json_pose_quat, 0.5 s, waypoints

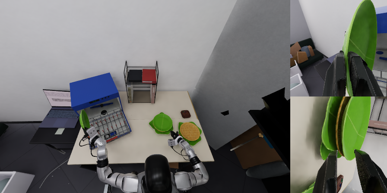R 348 -182 103, 78 37 -51, 45 23 86, 23. L 314 471 305, 62 78 8, 78 -60 -19, 5. Camera -46 71 1051, 65 -3 -76, -4 -100 1
{"right": {"position": [0.348, -0.182, 0.103], "rotation": [0.268, 0.459, 0.738, 0.415], "gripper": 0.023}, "left": {"position": [0.314, 0.471, 0.305], "rotation": [0.382, -0.635, -0.236, -0.629], "gripper": 0.005}}

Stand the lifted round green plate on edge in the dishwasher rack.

{"right": {"position": [0.372, -0.160, 0.089], "rotation": [0.257, 0.473, 0.727, 0.427], "gripper": 0.024}, "left": {"position": [0.314, 0.471, 0.271], "rotation": [0.418, -0.621, -0.237, -0.619], "gripper": 0.000}}
